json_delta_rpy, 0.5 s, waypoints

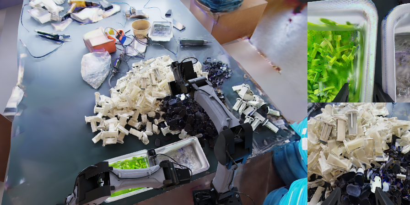R 484 -177 229, 63 17 -76, 27 -96 0, 53. L 118 -27 58, 37 25 -90, 22 -96 -17, 39. Camera -96 -35 944, 57 -3 -82, -8 -100 -2

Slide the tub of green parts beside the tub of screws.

{"right": {"position": {"x": -0.1, "y": 0.0, "z": 0.2}, "rotation": {"roll": 0.0, "pitch": 0.1, "yaw": 0.0}, "grip": 0.59}, "left": {"position": {"x": -14.5, "y": 6.2, "z": 61.5}, "rotation": {"roll": -3.9, "pitch": -2.9, "yaw": 2.1}, "grip": 0.43}}
